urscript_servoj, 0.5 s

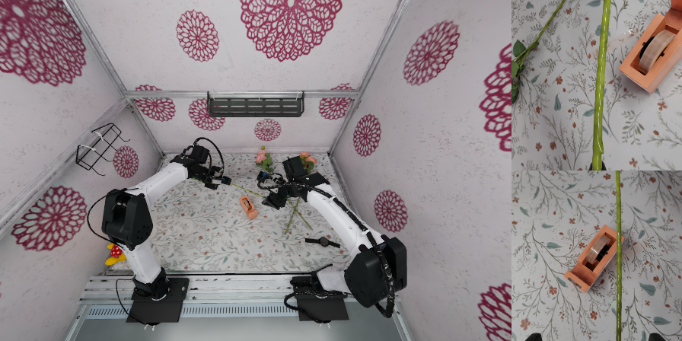R joints 19 83 70 -48 -29 -40, 298 -112 202, 26 59 -77, 92 -39 1, 69. L joints -17 110 89 -43 34 93, 404 76 154, 18 -64 -75, -83 31 -47, 1. Camera -62 -60 797, 64 0 -77, -1 -100 0
servoj([0.3280, 1.4417, 1.2189, -0.8382, -0.5043, -0.6965]) # right
rq_move(68) # right
servoj([-0.2982, 1.9250, 1.5613, -0.7577, 0.5959, 1.6250]) # left
rq_move(253) # left

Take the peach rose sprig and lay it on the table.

servoj([0.1947, 1.3803, 1.2077, -1.1203, -0.4111, -0.9684]) # right
rq_move(65) # right
servoj([-0.2309, 1.9851, 1.5332, -0.6386, 0.6090, 1.6078]) # left
rq_move(255) # left
